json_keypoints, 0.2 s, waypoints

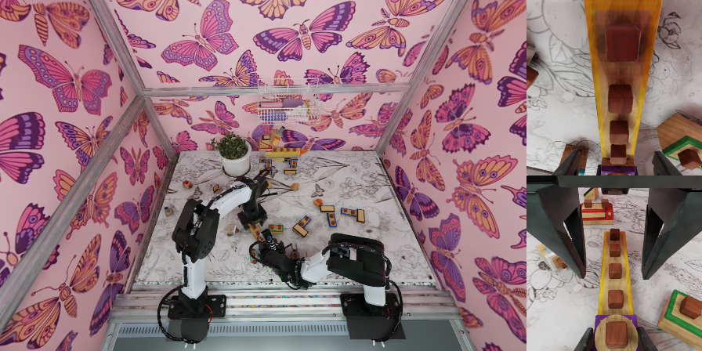R 225 72 44, 80 45 -39, 49 -87 0, 31. L 277 104 59, -17 -10 -98, 49 -87 0, 53. Camera -121 59 908, 62 1 -79, -1 -100 -2
{"right": {"points": [129.0, 17.2, 90.4, 212.8, 93.7, 43.9, 237.8, 49.6, 44.1]}, "left": {"points": [297.4, 115.3, 177.0, 295.0, 72.2, 59.2, 259.1, 135.4, 59.3]}}

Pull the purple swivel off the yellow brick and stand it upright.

{"right": {"points": [129.0, 17.2, 90.5, 220.4, 80.4, 44.0, 230.2, 63.0, 44.0]}, "left": {"points": [299.9, 111.0, 153.9, 300.9, 64.1, 37.4, 264.4, 128.4, 34.7]}}
